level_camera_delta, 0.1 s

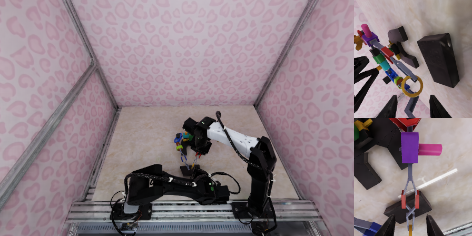R 116 747 400, 4 100 5, 88 -1 -48, 38. L 86 771 298, -10 57 82, -34 76 -56, 42. Camera 872, -1 75 66, 100 1 0

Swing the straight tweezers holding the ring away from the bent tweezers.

R498495499501500501499 L501490490500499499499
